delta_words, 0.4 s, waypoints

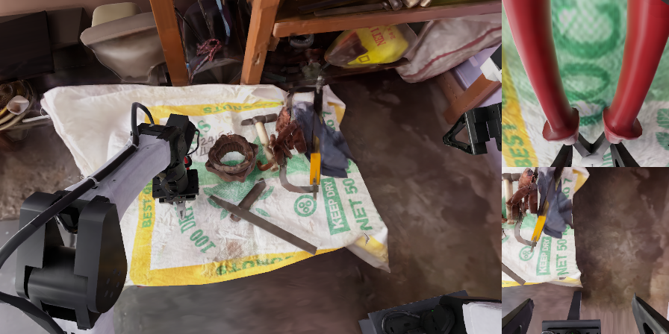R 367 373 276, -9 89 44, 98 0 18, 92. L -177 658 284, -7 100 -3, 98 8 15, 35. Camera 679, 0 87 50, 100 0 0

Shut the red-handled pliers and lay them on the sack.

R right 0 L right 0 tipaway 0 close 2
